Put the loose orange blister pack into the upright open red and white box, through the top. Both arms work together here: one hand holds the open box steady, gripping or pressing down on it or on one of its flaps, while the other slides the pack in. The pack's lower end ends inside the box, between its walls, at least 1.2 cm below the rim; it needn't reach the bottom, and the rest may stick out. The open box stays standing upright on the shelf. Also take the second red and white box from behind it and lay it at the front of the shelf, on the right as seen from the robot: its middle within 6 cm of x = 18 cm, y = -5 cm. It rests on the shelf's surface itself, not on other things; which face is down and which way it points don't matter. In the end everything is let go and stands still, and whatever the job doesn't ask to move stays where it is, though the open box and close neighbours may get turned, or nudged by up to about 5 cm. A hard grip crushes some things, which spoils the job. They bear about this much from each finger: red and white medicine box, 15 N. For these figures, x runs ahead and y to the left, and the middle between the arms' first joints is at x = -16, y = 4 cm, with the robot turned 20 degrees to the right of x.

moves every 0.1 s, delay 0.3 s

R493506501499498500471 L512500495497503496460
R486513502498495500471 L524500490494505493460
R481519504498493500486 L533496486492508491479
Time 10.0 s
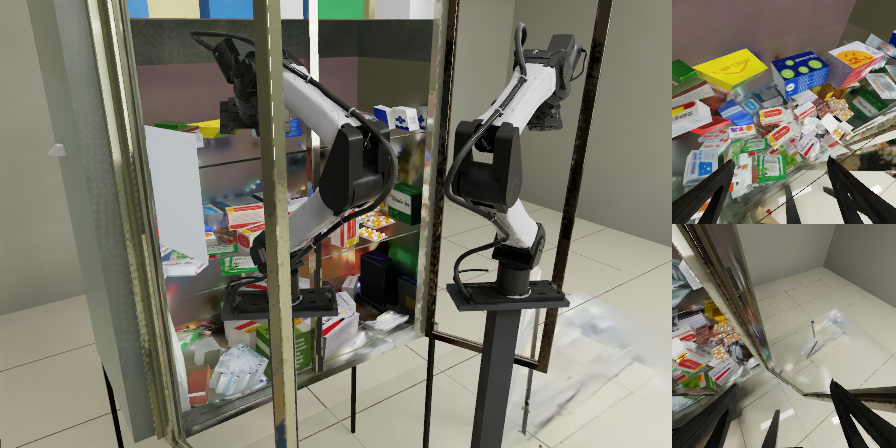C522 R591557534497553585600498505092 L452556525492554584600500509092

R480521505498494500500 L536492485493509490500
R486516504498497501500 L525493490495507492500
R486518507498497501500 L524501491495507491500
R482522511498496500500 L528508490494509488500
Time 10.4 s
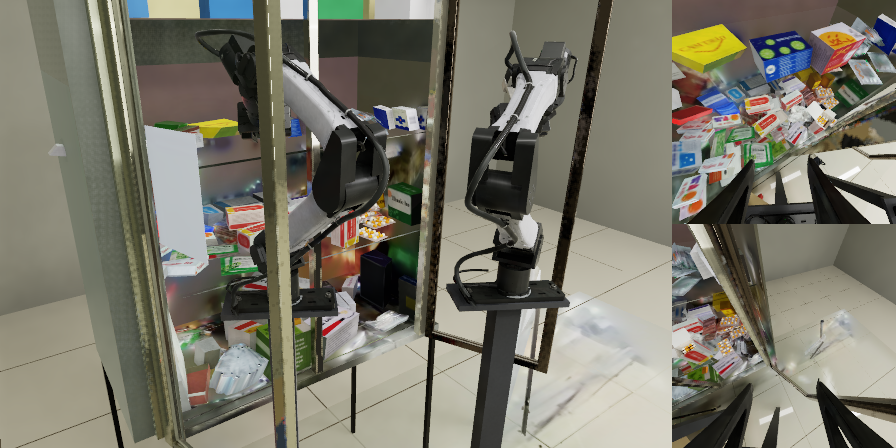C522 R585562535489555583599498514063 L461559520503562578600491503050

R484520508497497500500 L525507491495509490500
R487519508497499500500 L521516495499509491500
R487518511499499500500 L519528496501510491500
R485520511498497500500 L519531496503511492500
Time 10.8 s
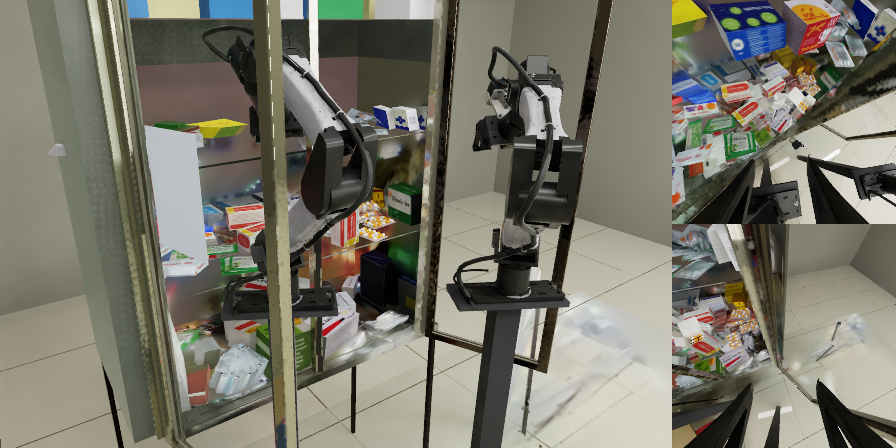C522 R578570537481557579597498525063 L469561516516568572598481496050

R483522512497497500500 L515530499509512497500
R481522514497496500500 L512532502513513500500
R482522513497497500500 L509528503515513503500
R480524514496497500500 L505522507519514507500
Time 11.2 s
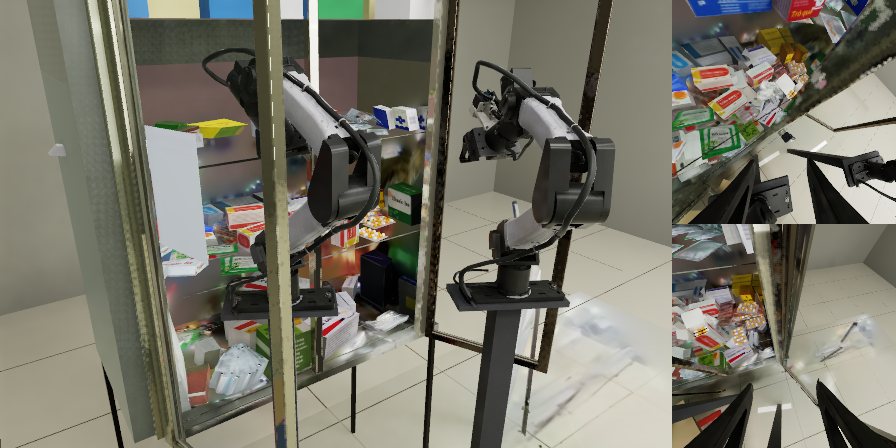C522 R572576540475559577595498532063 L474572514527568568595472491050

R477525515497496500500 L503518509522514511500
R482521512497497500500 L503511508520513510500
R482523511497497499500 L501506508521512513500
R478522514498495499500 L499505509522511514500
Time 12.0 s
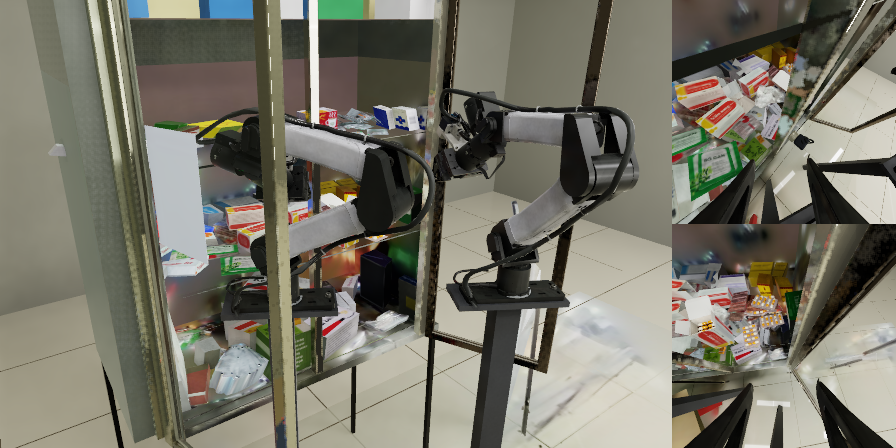C522 R557591549465563569589499546063 L473590516530554579595487473050

R479522509497496499500 L495497509519508513500
R476522512498495499500 L494497510520509512500
R479519510498496499500 L495497509517508510500
R479523509497496499500 L494498510518510512500
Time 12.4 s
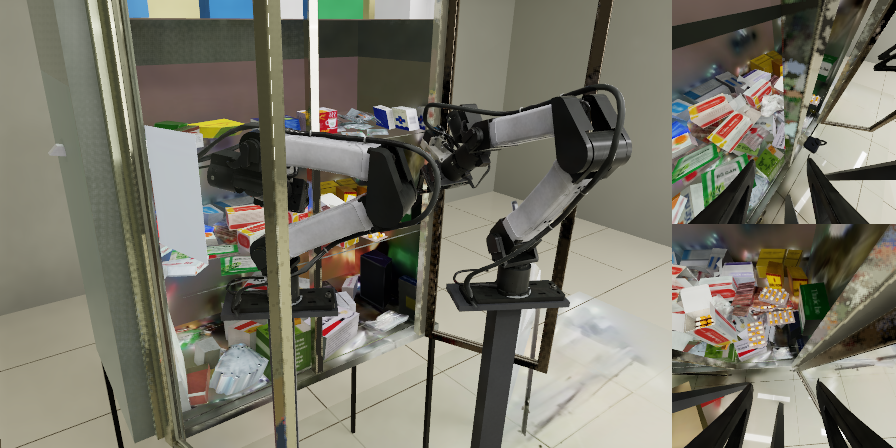C522 R549599553461565565586499552063 L472592518529546584594503466050

R475522512499495500500 L492499511519511512500
R478520509498496500500 L494500509516509508500
R478523507497495499500 L495505511516510509500
R473522510499494500500 L494511514517512511500
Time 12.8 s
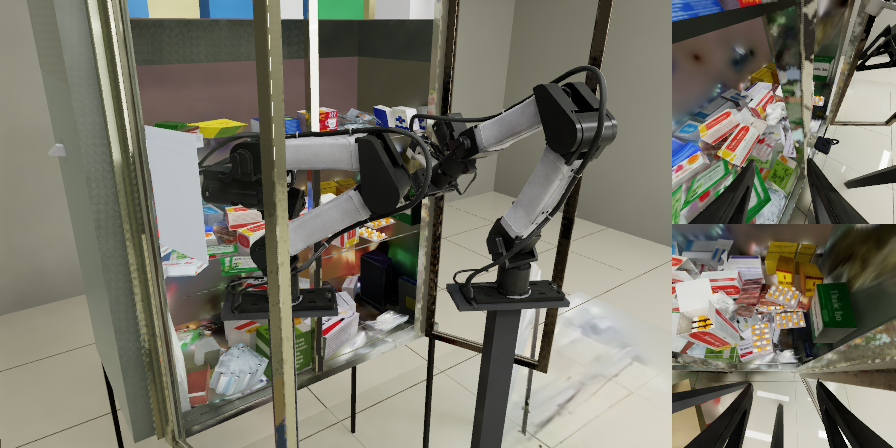C522 R541605557458566562582499557063 L470593520532538587590517459050

R477519509499495500500 L498510512513511505500
R475519509499494499500 L500512512509509499500
R471517514500494500500 L499514515509508499500
R473513513501494500500 L501511512505506495500
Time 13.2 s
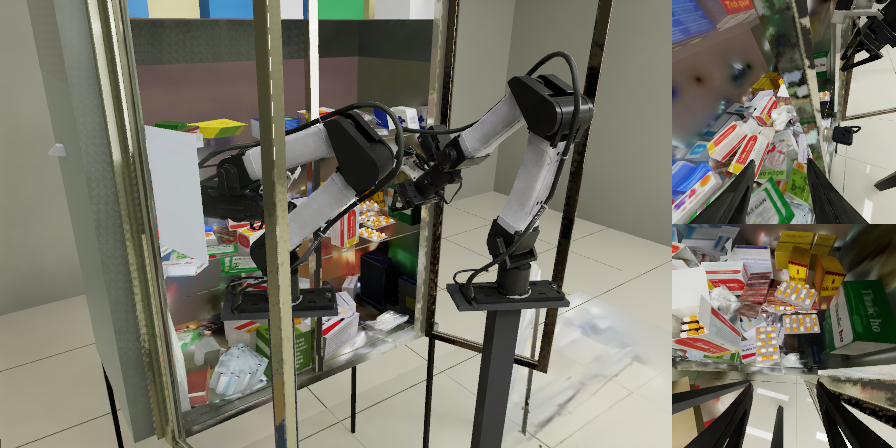C522 R534613560455568557579500562063 L467598523538531587581534452050

R470510516502493501500 L504510511501505487500
R465508519503492502500 L503511513501505487500
R469506517503493502500 L504509510500504487500
R479500510502494502500 L506509510497504484500
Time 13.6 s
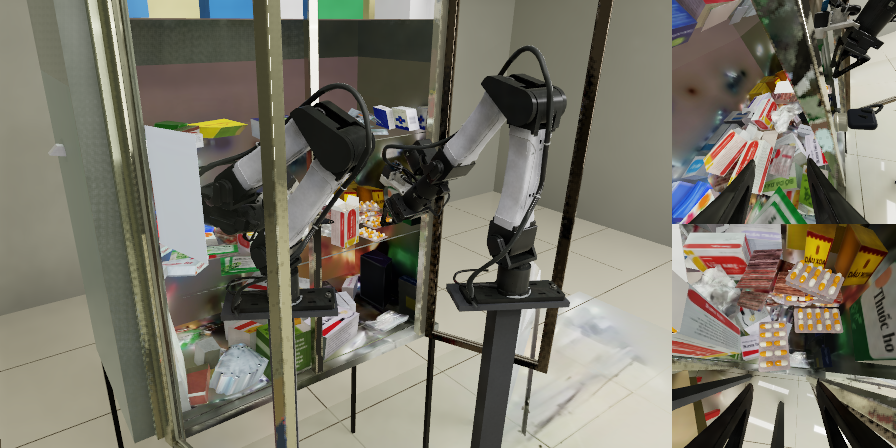C522 R528623562454572553576501565063 L465604528544527586574544448050

R486492507503496502500 L505509513497504485500
R487489508504497502500 L507508516496504483500
R488490507503497502500 L510508515493504480500
R489490507503497502500 L512506514490504477500
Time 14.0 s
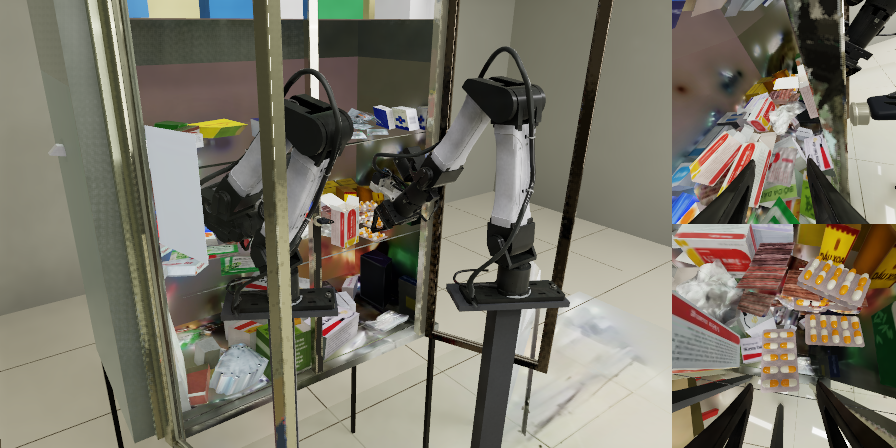C522 R523628564452572550573501568063 L464609532549524584573542446050

R489490508503497502500 L513505514489503476500
R491493505502498502500 L514502516489503477500
R494497502 L515501516486502475500
R497499500 L517497519484501474508
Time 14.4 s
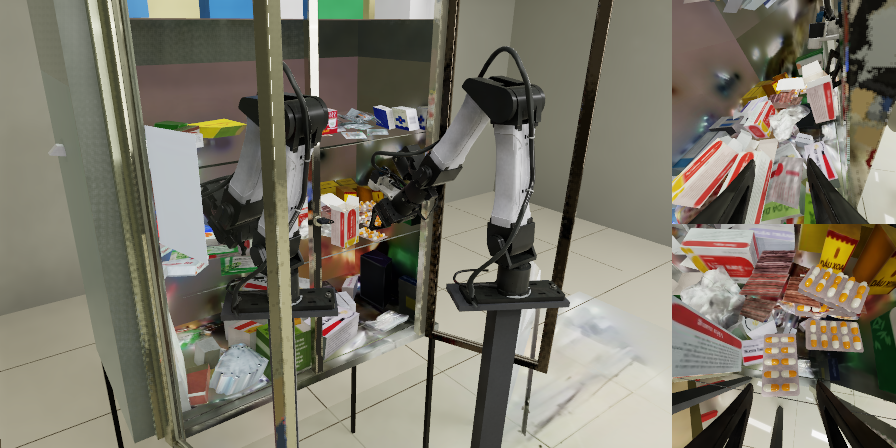C522 R522626565451571551572500569063 L464611539554520582572538443050

L518494521485500475508
L513498515485499478500
L510500512484498479525
L509496513489498484525
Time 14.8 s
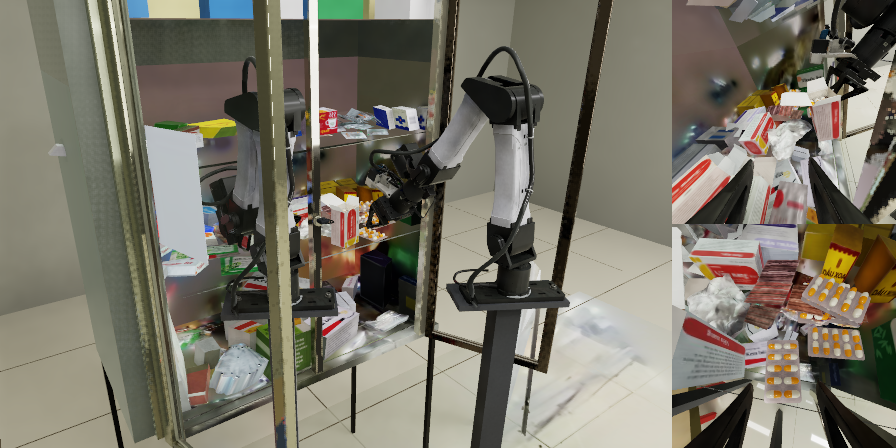C522 R520625566450570551571500570063 L468608547560513579574529439055

L509494513493498488512
L506496513493498489500
L504496512494498491500
L503495511496498493500
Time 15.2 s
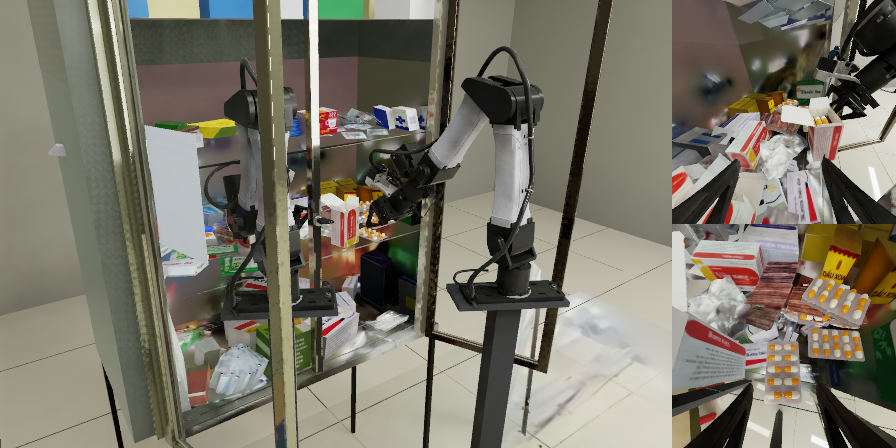C522 R520625566449570551571500570063 L472606551563510577577512437081

L502494512498498495500
L502494512499499496500
L502494512499499496500
L501494511499499497500
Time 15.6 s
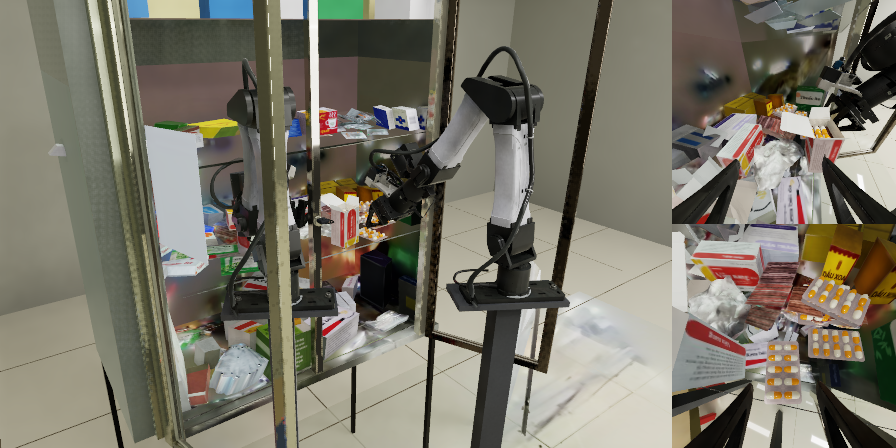C522 R520625566449570551571500570063 L474605553562508578578502437082

L500496508
L499497507
L499497506
L500497505
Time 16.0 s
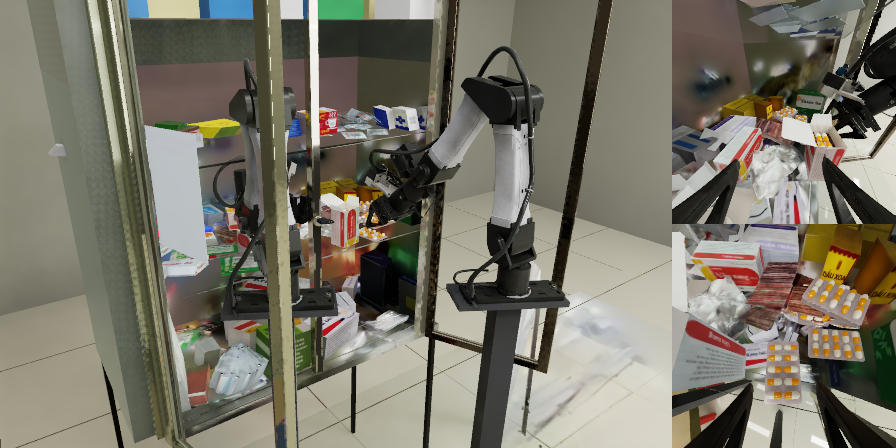C522 R520625566449570551571500570063 L475603555562507578578499438082

L500497505
L500498504
L499499502
hold
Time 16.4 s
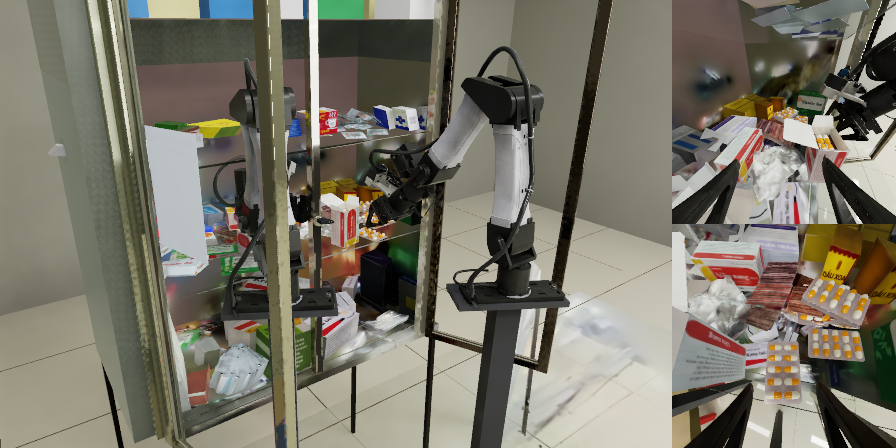C522 R520625566449570551571500570063 L475603556562507578579498438082

hold
hold
R496509504499499498500 L505500502500501500500
R491518507498499497500 L511500504500503500500
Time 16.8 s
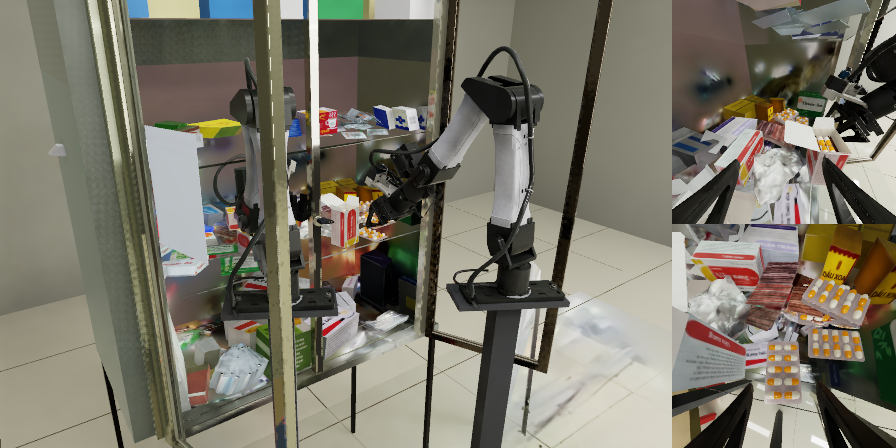C522 R520625566449570551571500570063 L475602556562507578578499438082

R490522508497499497500 L515499505500504500500
R493521506498500497500 L515499505499504500500
R496515506 L515499505499504500500
R498512505 L515498505500503501500
R500508503500501498494 L510497503
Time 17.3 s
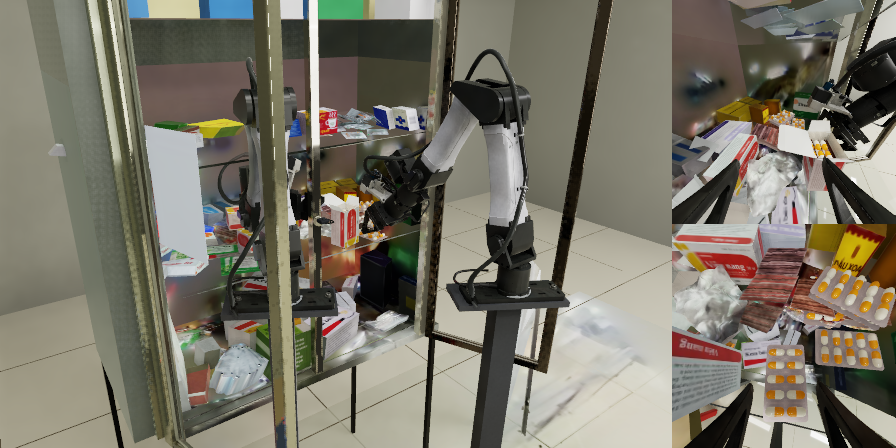C522 R517631568450572548570501571063 L479602557565507575576498435082

R501504502500501498494 L505497501
R503504500 L502497499
R504504500 L502496499
R504504500 L502496499
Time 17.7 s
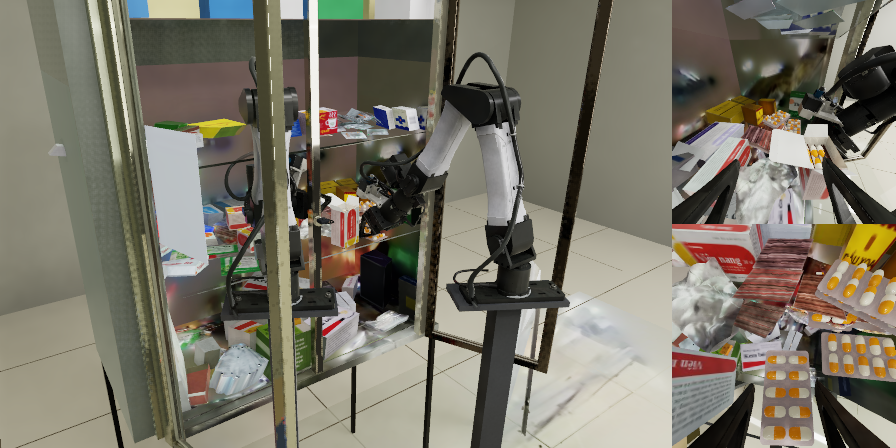C522 R515634569450572548570501572059 L483603559567509574574497433082

R504504500 L502496499
R504504500499501498494 L501496499
R504504499499501498494 L501497499
R503504499499501499489
R503504499499501499489
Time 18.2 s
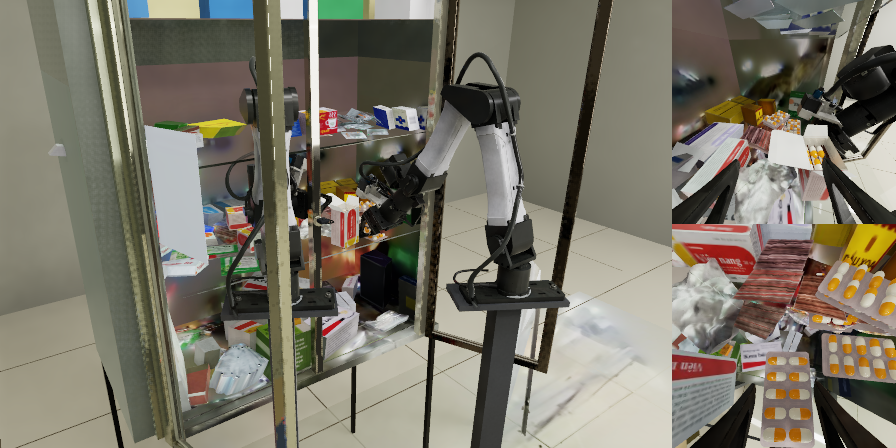C522 R515634570450572548570501571056 L483603559567509574574497433082

R503504499499501499489
R503504499499500499494
R503504499499500499494
R505491496505500504494 L499508497499501501500
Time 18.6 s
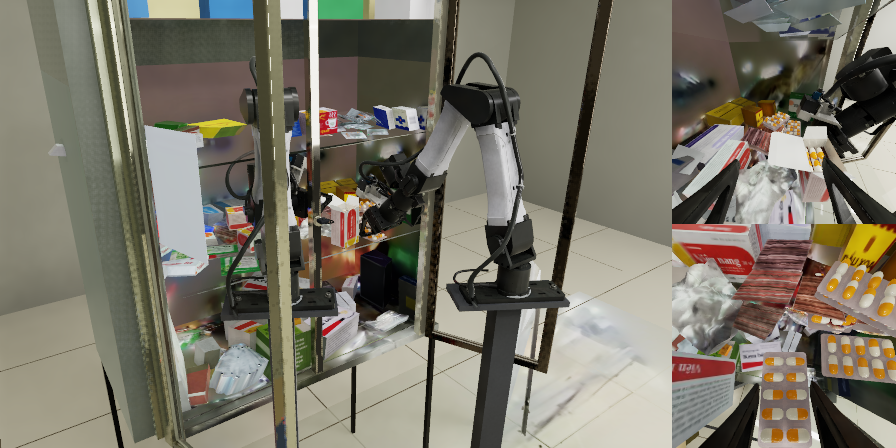C522 R515634570450572548570501571050 L483602559567508574574498433082

R508479493510500510504 L498515496497501503500
R513471487513500513500 L497518495496501503500
R514466484512500514500 L497518494497501504500
R510465488511499513500 L498515493498502503500
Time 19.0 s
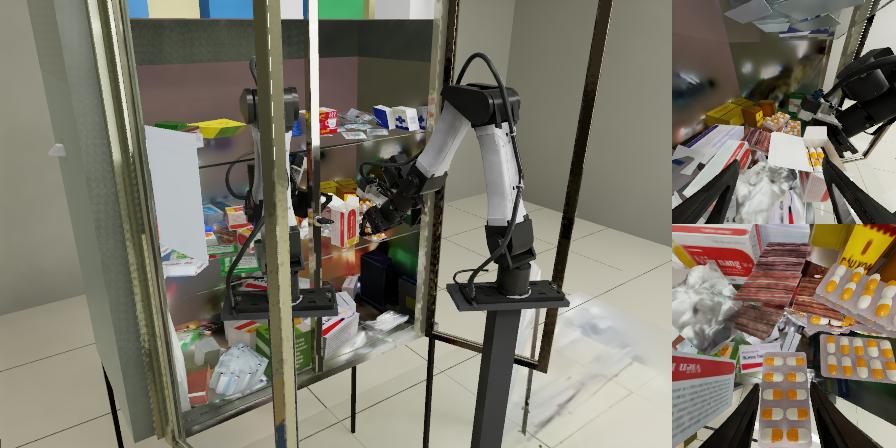C522 R515633570449570550570500571050 L483602559567509574574498433082

R504472492507498510500 L499512493498502502500
R500481495504498508500 L500510494
R498483497503498507500 L500503496498501499500
R497484498502498506500 L501497497499501498500
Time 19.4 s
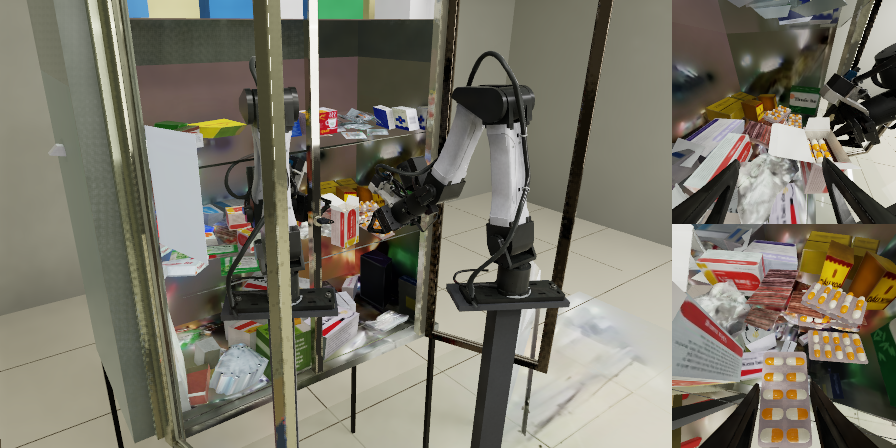C522 R520628566444559559572498570050 L482605559567512574574500433082

R497485498502498506500 L501497497
R497484498502498506500 L501498497
R497487498502498505500 L503501501498501498494
R498491498501498503500 L506501503498501499494
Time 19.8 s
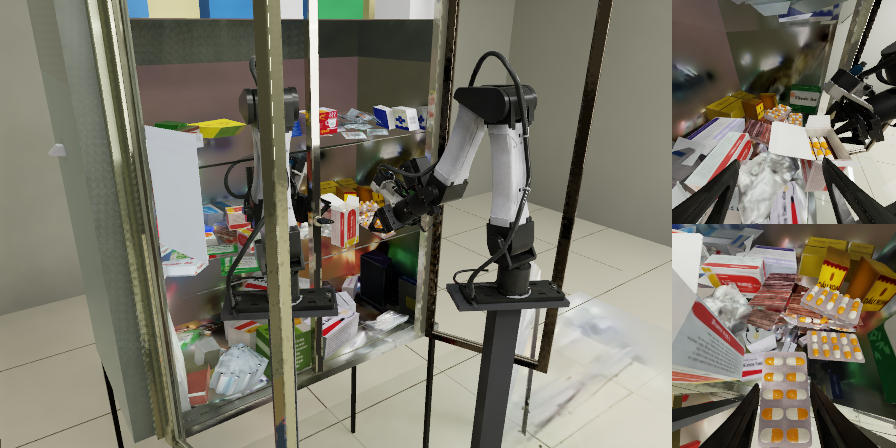C522 R520627566443557560571498570050 L482605559566513574574501433082

R499497499 L507501506498501499495
L503500506
L502500507498499500495
L502501509498498500495
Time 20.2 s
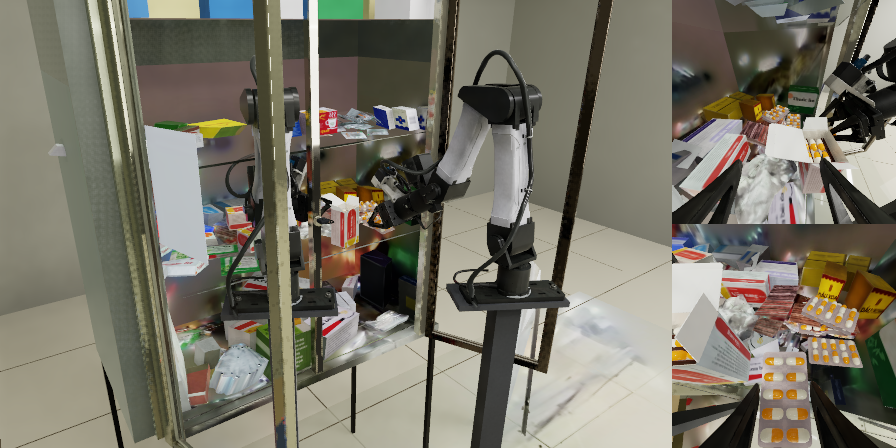C522 R519623565440553559570500571050 L484605559568513573573500432076

L503498510
L502497510
L500498508
L498499507
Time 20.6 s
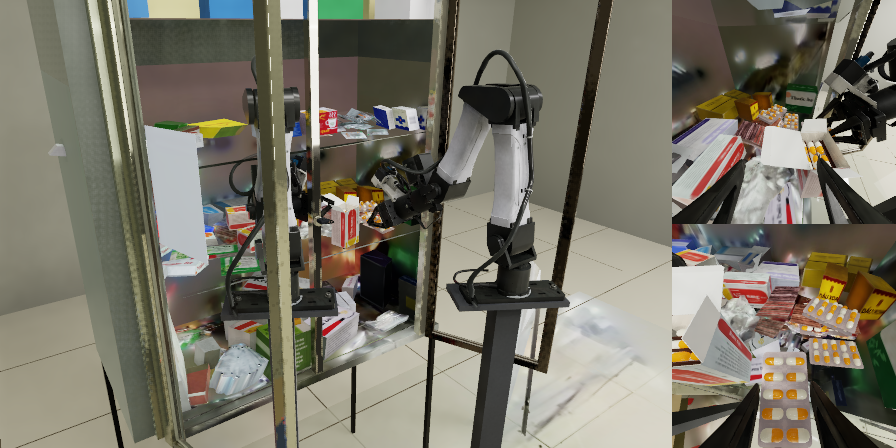C522 R519623565439553559570500572050 L486606560568515572573498431070

L497499506
L497499505
L498500505
L498500504
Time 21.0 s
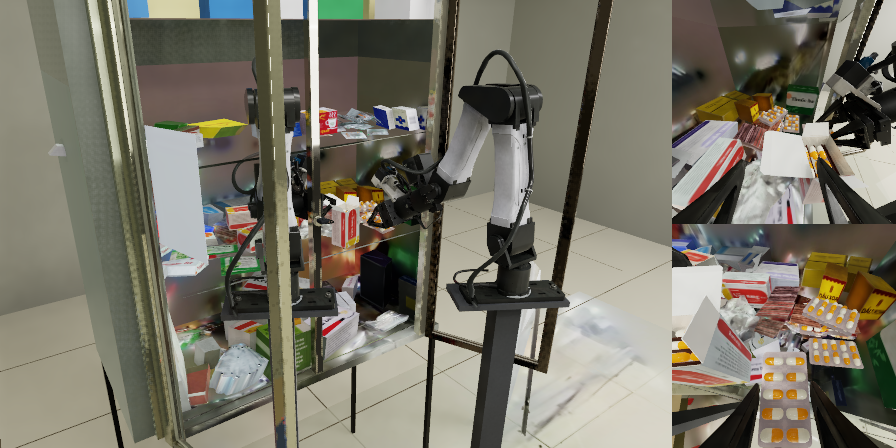C522 R519623565439553559570500572050 L487605561568515572573499432070

L498501504
L499503502
L499502501
hold
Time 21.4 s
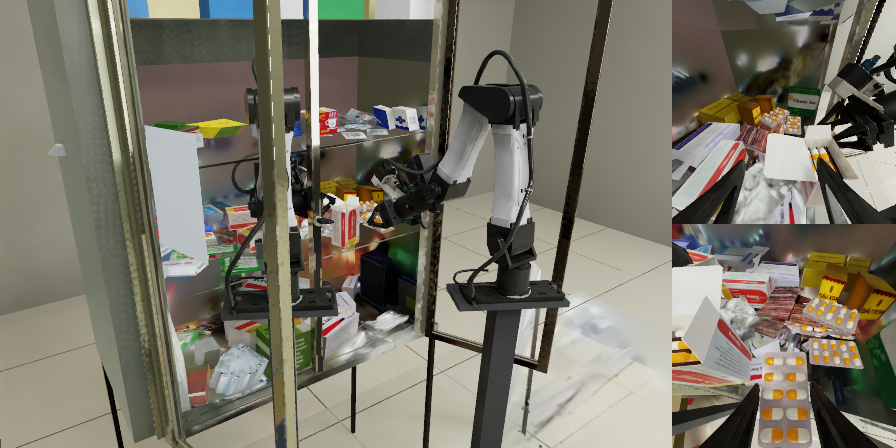C522 R519623565439553559570500572050 L486605562567514573574499432070

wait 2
R504487498504500505500 L498501498499500501500
R507474495508499510500 L495501496
R507462492511497515500 L496500497499501502500
R504457490512495518500 L497498497501501503500
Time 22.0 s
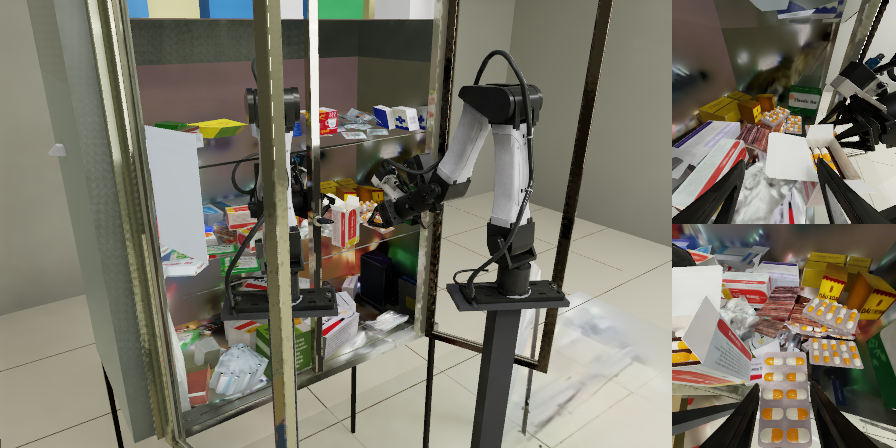C522 R520623565439553559570500571050 L486605562567515573574498433070

R498461486510494518500 L498499497501501503500
R493465482509493518500 L498502497501501504500
R480472478508492516500 L498504497501501503500
R471479475507491515500 L498505497501501503500
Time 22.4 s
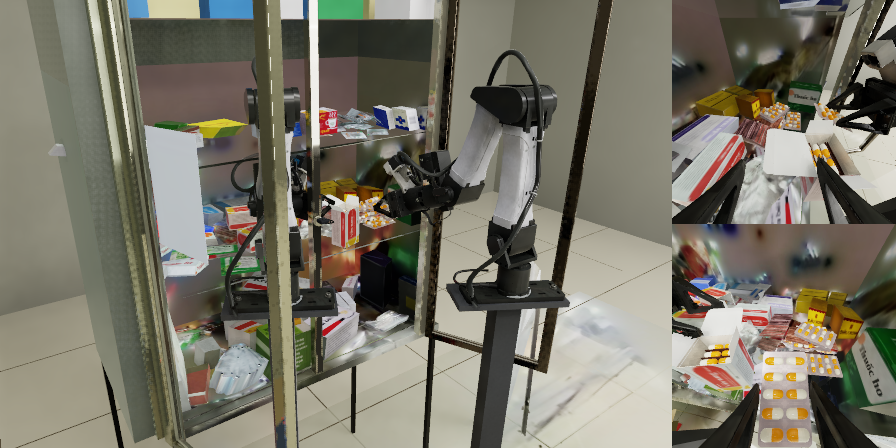C522 R523611564432533566570500572050 L486607562567518572574496433070

R472490478504493511500 L498506497
R472502482500495508500 L498506497
R470503485501496507500 L498506497
R471502489501497506500 L498506497
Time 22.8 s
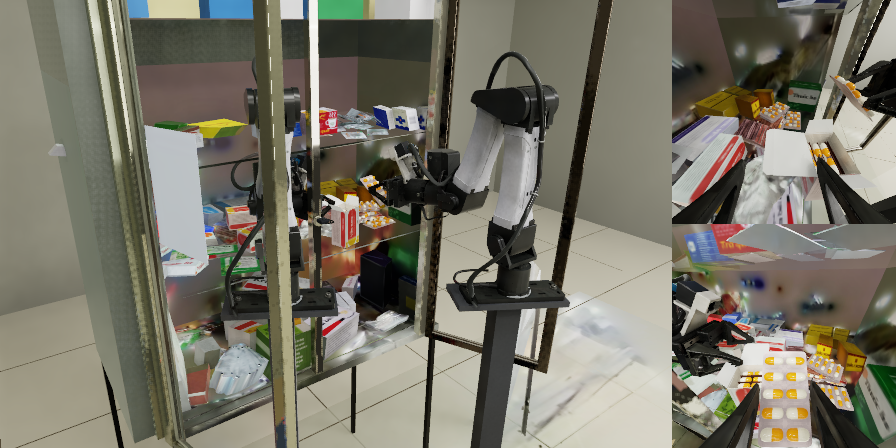C522 R517598558423509563563500577050 L486607562567518572573497432070

R475503495500498505500 L498507497
R478498501501499505500 L498507497
R478494503501500505500 L498506497
R480495506499501505500 L499506497
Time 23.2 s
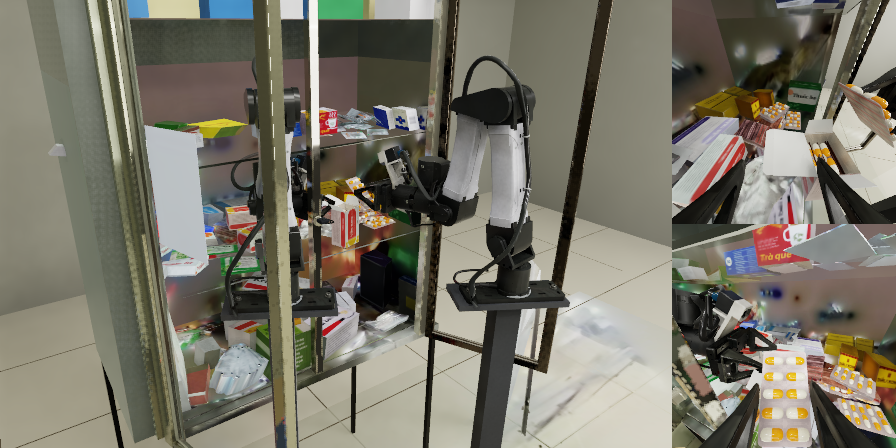C522 R508598552418501557557502582050 L486607562568518572573498432070

R482496509497503506500 L499506497
R483497514496504506500 L500506497
R483497516495505506500 L500506497
R483498518494506506500 L500506498
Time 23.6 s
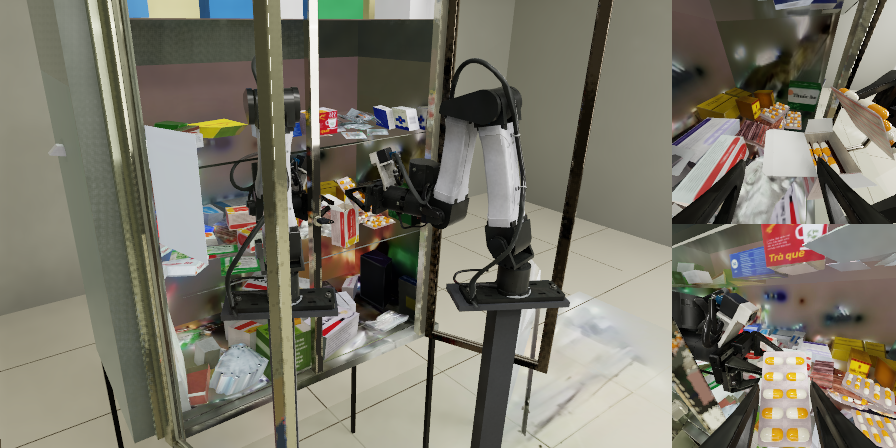C522 R503597552418498557557503582050 L485607562568518571573500431070

R483501519493506506500 L500505498
R492502520493504505500 L500505498
R501503520493503505500 L500505498
R505502518495501504500 L500505498
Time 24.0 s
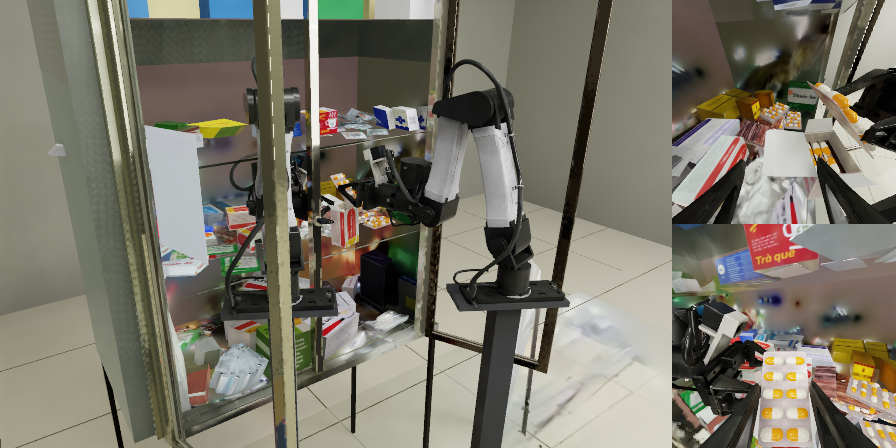C522 R499596557420497560560509580050 L485607562568517571572500431070

R506502517497500503500 L500505498
R500502511498498502500 L500505498
R495502505499497502500 L500505498
R490501498499497502500 L500505498
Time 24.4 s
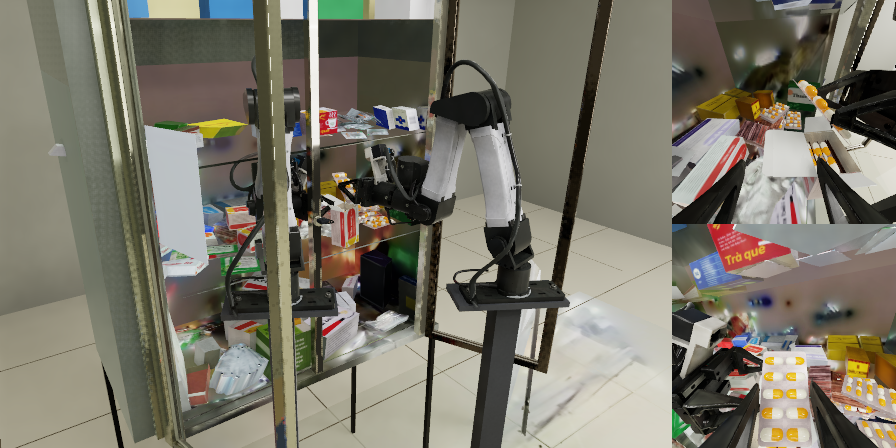C522 R500597562423497564563515576050 L485607562568517571572500431070

R488500495 L500505498
R487499494 L500505498
R487499492 L500502499
R490499495 L500502499
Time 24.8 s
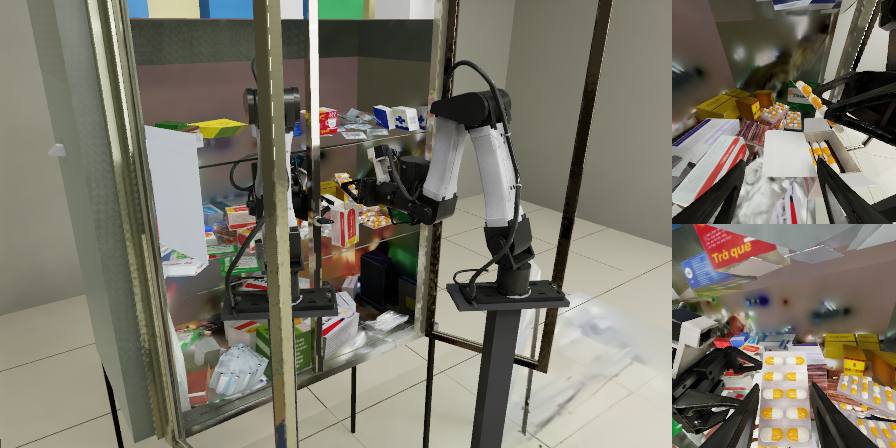C522 R501598563423498564563516576050 L485607562568518571572500431070

R491499496 L500502499
R491499496 L500502499
R490500494 L500502499
R492500496 L500502499
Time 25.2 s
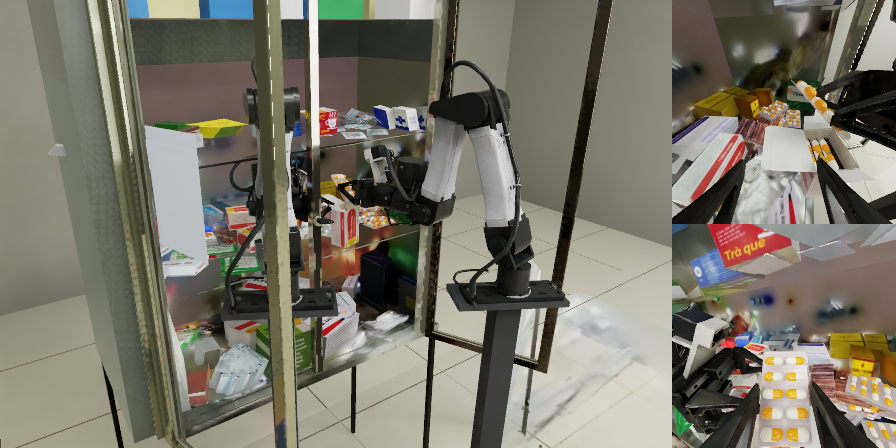C522 R499598561422498562561516577050 L485608561568518571572499431070

R494500498 L500502499
R496501500 L500502499
R495501500 L500502499
R495501499 L500502499
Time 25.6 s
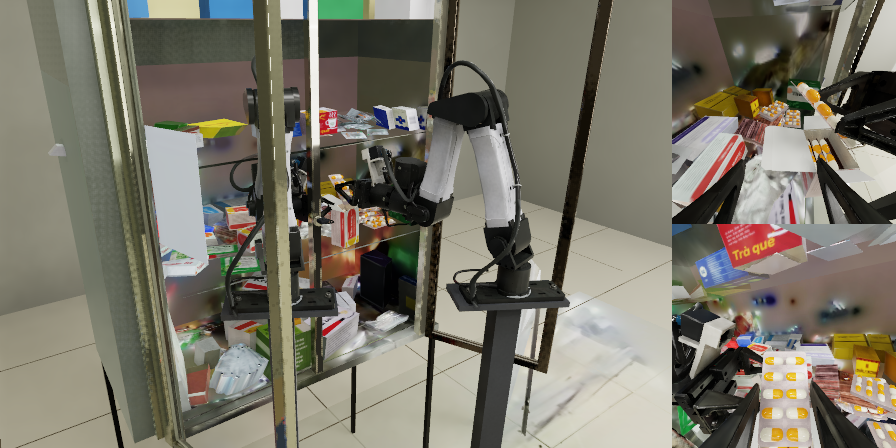C522 R497598560422497562561516577050 L485608561568518571572499431070

R495500499 L500502499
R496501500 L500502499
R497500501 L500502499
R498499502 L500502499
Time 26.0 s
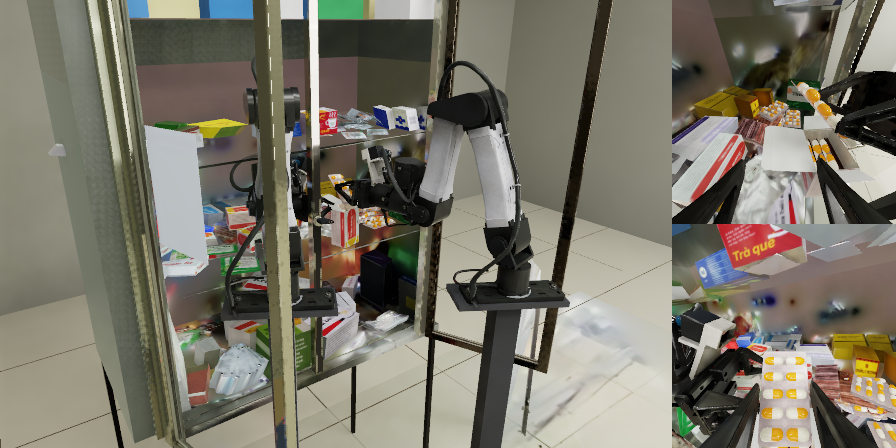C522 R497597559422497563561517577050 L485608561568518571572499431070

R498497501 L500502499
R499498501 L500502499
L500502499
L500502499
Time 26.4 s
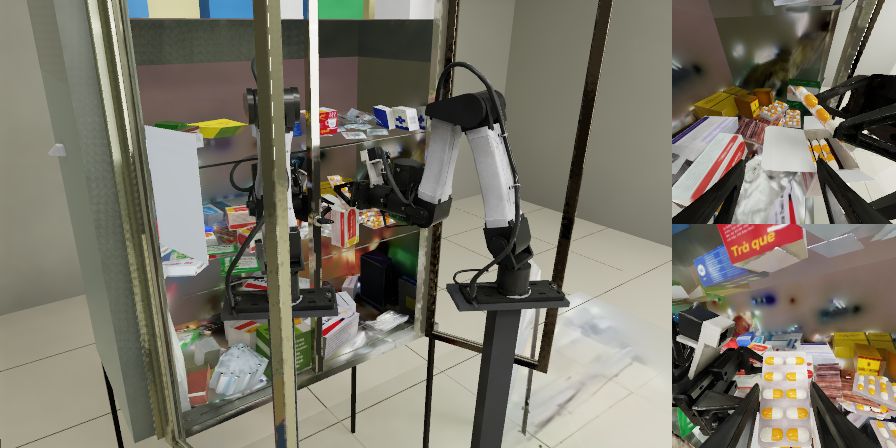C522 R497598559422497563562517577050 L485608561568518571572499431070

L500502499
L500502499
R498502499 L500504499
R496504499 L500505499
R497506500 L500506499
R500507501 L500506499
R503506503 L500506499
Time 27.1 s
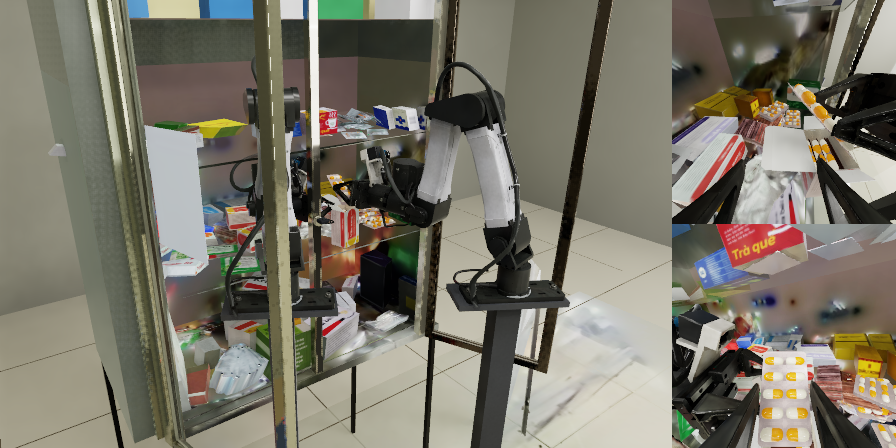C522 R496598560422496563561517577050 L486608561568518571572500431070

R505505506 L500506499
R505505505 L500506499
R504504504 L500506499
R502506502500500498500 L500506499
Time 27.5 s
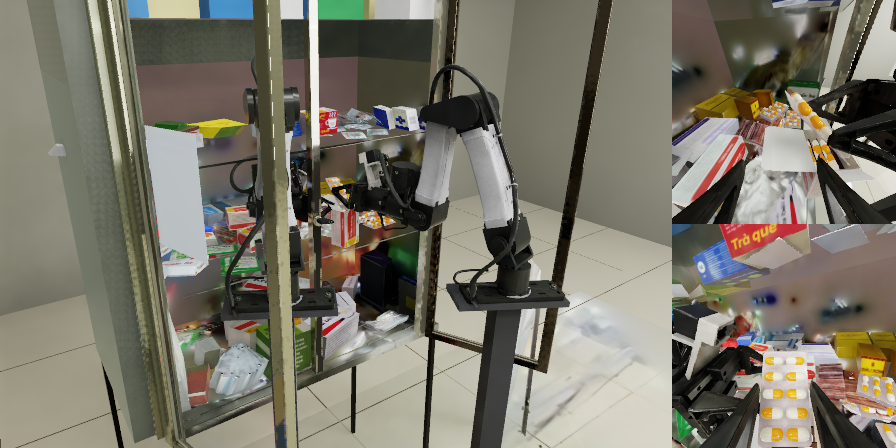C522 R495600559422496562561517577050 L486608561568517571572500431070

R500507500500499497500 L500506499
R500508499502499495500 L500506499
R499509497503499493500 L500506499
R500510496503499493500 L500506499
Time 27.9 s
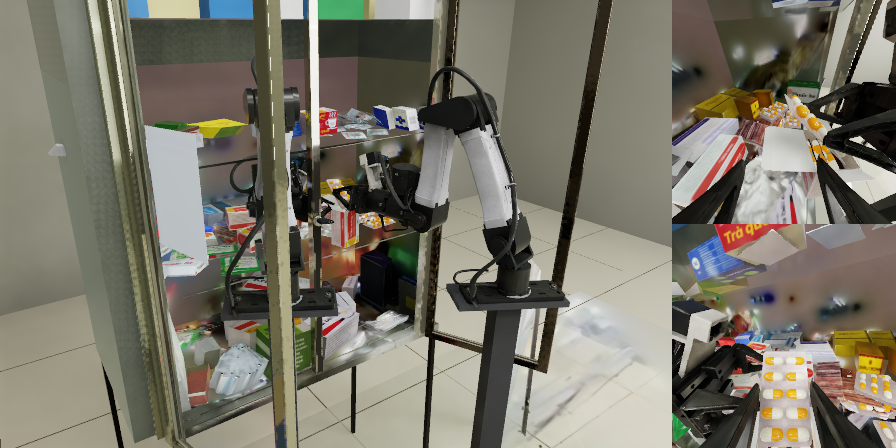C522 R496601560422497563562518577050 L486608561568517571572500431070

R502510495503500493500 L500506499
R502510495502499494500 L500506499
R502509495501499495500 L499506499
R502509496500499495500 L499505499
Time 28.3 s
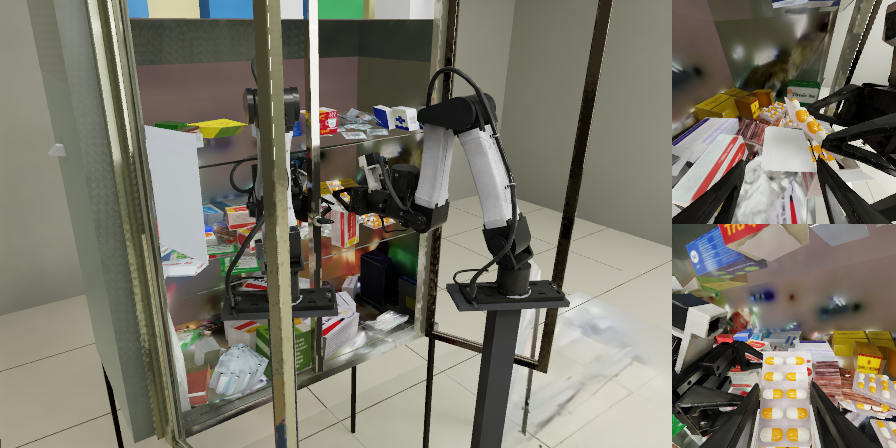C522 R496602560422498563562515577050 L486608561568517571572500431070

R502509496500499496500 L500505499
R502509496500499496500 L500505499
R502509496500499496500 L499505499
R502508496500500496500 L500505499
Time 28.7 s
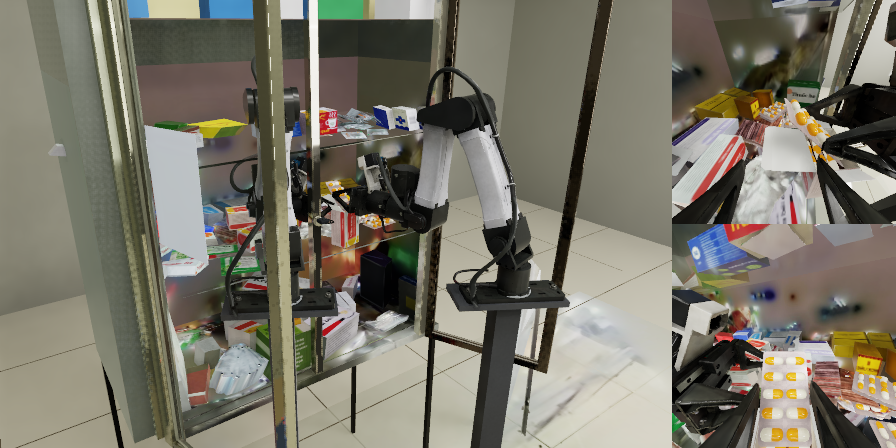C522 R496602560422498563562513577050 L486608561568517571572500431070

R502507496499500497500 L500506499
R502505497 L500505499
R501502499 L500505499
L500505499
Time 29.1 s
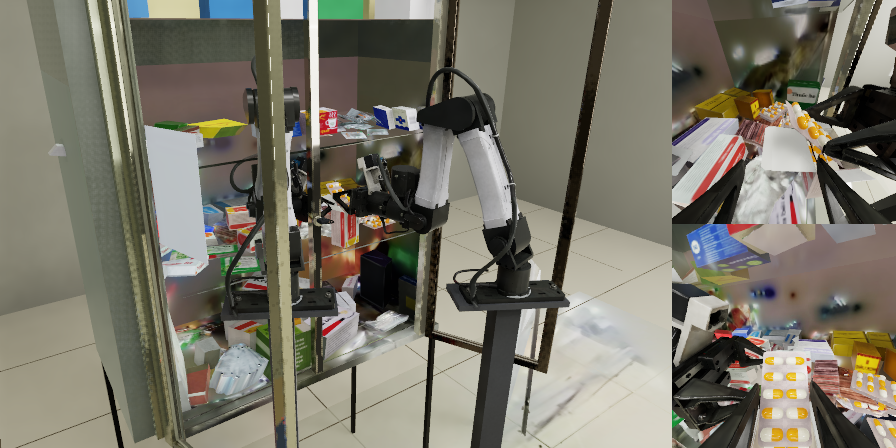C522 R496603560422499563562511577050 L486608561568517571572500431070

L499505499
L500505499
L500505499
L499505499
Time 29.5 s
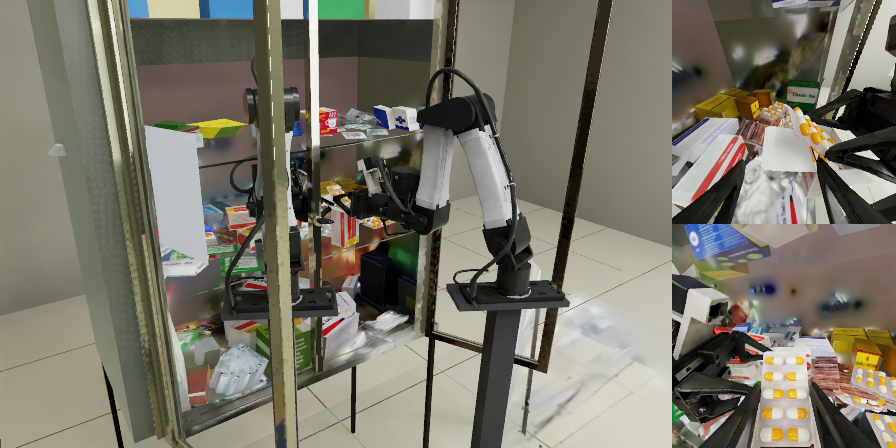C522 R496604559422501563562511577050 L486608561568517571572500431070

L500506499
L500505499
L500506499
L500502499
L500499499
L497496497499498499500
L494493495501498499500
R499500499500500496500 L491492492503498497500
R497501499500500492500 L489490490504498496500
R495500498501500490500 L487485491506498495500
R493500498502499489500 L486480492507499493500
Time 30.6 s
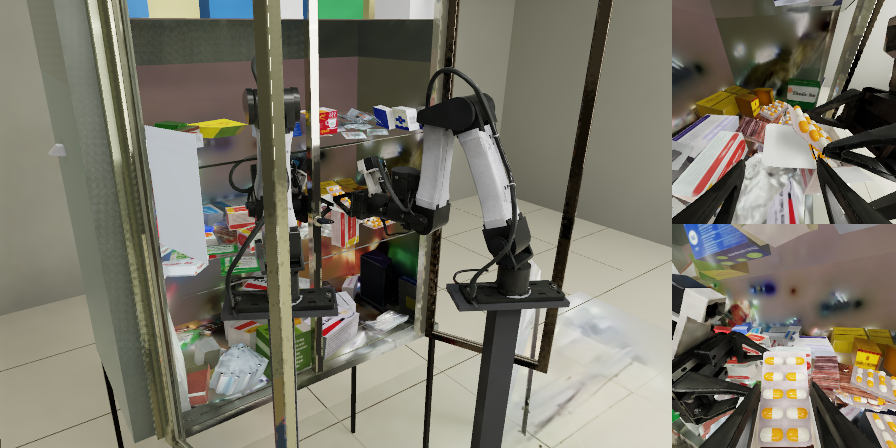C522 R496605559422502563562511577050 L484608560567518572573499432070

R494498499502499492514 L493483494505501494500
R495497500503500496509 L500488496501503494500
R496496501 L505488498502505496500
R497495503 L504487499503504497500
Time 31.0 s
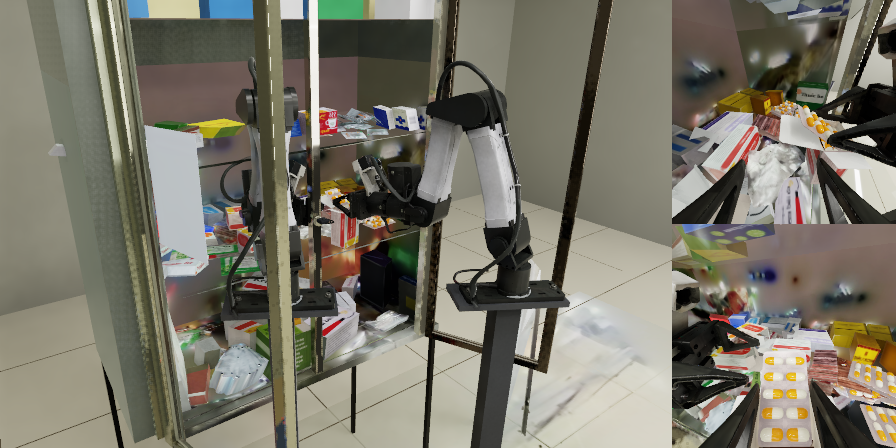C522 R496606558423512562563505578052 L478607557561513578578501438070

R497495503 L504487499503504498500
R497495503 L503488500503504498500
R497495503 L502488500503503499500
R498488503502500502500 L494487501505500499500
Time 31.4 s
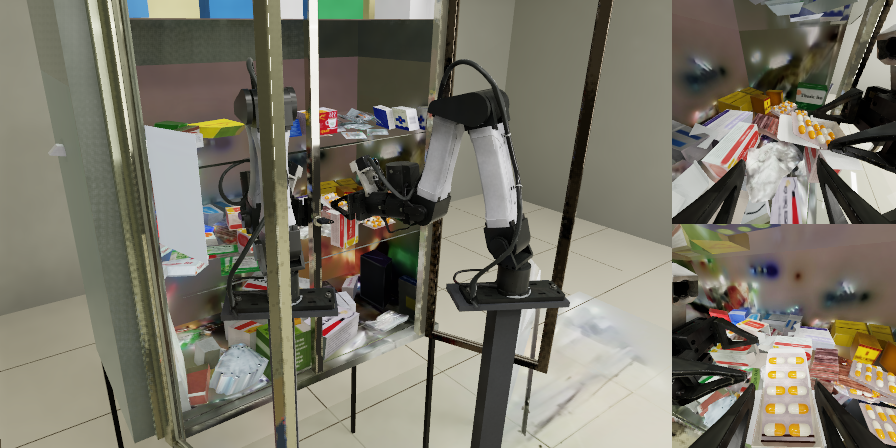C522 R496607558423514562563503578059 L478607557562513578578498438070

R500481502502500503500 L486485502506498499500
R505476501504500506500 L489491502503498498500
R509470501508500510500 L495498501
R520480504506501509500
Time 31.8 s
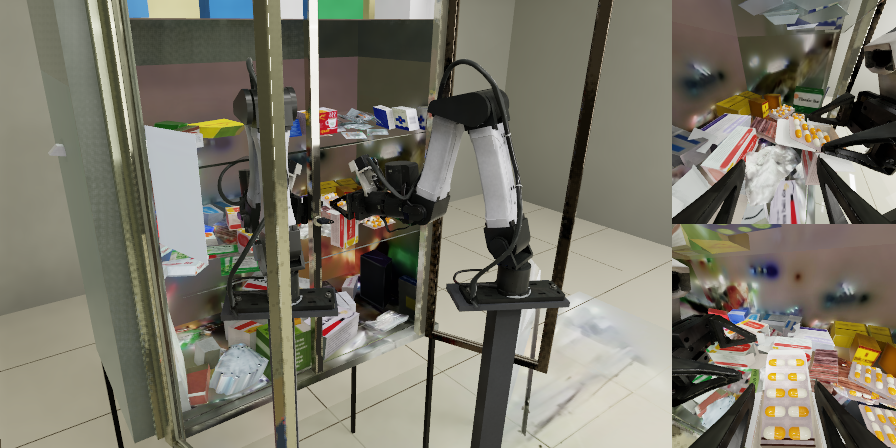C522 R495607558423514562563502578059 L477604556563509577578499437070

R532495505501501505500 L499502502
R540502509498502503500 L499502502
R542498510498501505500 L499502503
R535494508499499506500 L499501502
